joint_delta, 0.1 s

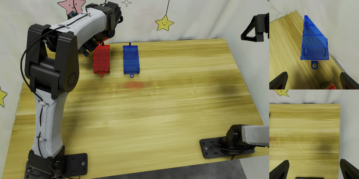R joints -11 78 98 -84 -7 -11, 276 -346 297, 44 3 -90, 2 -100 -2, 92. L joints -25 132 110 -61 -44 -78, 478 215 90, 39 59 -70, 83 -56 -1, 92. Camera -38 87 631, 44 -11 -89, -12 -99 6

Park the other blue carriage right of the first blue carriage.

R496494500502493498499
